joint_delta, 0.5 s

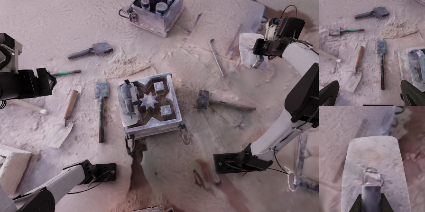R joints -20 122 88 -20 -4 -7, 514 -481 101, 59 -13 -80, -20 -98 1, 26. L joints 14 78 101 -84 6 10, 278 360 348, 49 1 -87, 3 -100 1, 92. Camera 60 26 773, 28 -2 -96, -7 -100 0

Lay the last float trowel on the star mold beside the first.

R568340418485526539474
